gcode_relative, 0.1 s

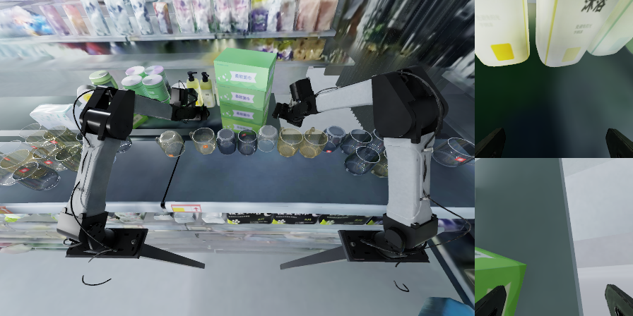R 541 -197 30, 62 22 -75, -9 -93 -35, 92. L 620 218 -2, 74 -28 -61, -22 -96 17, 92. Camera -76 -3 545, 59 3 -81, 1 -100 -3

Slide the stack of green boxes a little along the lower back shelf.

T1 G91 G1 X0.0 Y0.4 Z-0.4
T2 G91 G1 X0.2 Y-0.4 Z0.8
